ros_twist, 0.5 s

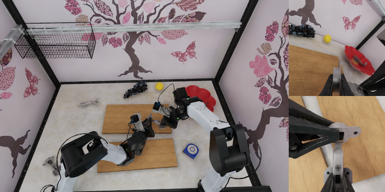R 335 -145 120, 13 53 -84, 93 -35 -8, 16. L 350 -72 127, 93 -36 -8, -27 -82 50, 11. Camera -115 -47 891, 63 -1 -77, -2 -100 -1

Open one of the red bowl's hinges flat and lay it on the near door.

right_twist: {linear: {x: -0.003, y: 0.000, z: -0.026}, angular: {x: 0.42, y: -0.15, z: -0.01}}
right_gripper: {position: 0.000}
left_twist: {linear: {x: 0.002, y: 0.005, z: -0.007}, angular: {x: -0.44, y: 0.16, z: 0.02}}
left_gripper: {position: 0.000}
